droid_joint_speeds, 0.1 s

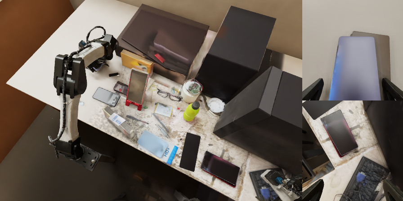R joints -48 77 71 -85 -23 -110, 189 -422 191, 29 26 -92, 86 -49 13, 93. L joints 11 140 110 -52 -50 -74, 458 529 45, -6 77 -63, 100 1 -7, 93. Camera 84 -32 794, 36 17 -92, 42 -91 0

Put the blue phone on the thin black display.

[0.00, 0.00, 0.00, 0.00, 0.00, 0.00, 0.00, 0.00, 0.01, -0.10, 0.08, 0.01, 0.01, 0.00]
